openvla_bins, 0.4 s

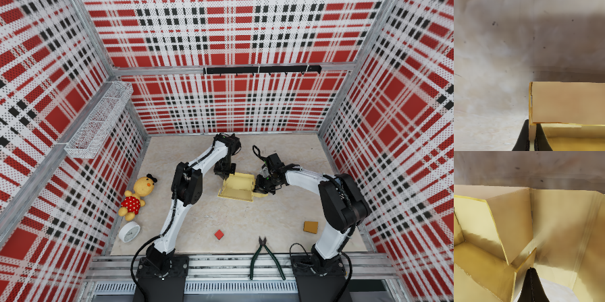R 141 192 908, -51 48 72, 84 45 30, 0. L -9 139 947, 0 72 69, 99 12 -12, 6. Camera 884, -2 -64 -77

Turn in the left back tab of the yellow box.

128 128 128 129 129 128 0 128 128 128 128 128 128 0
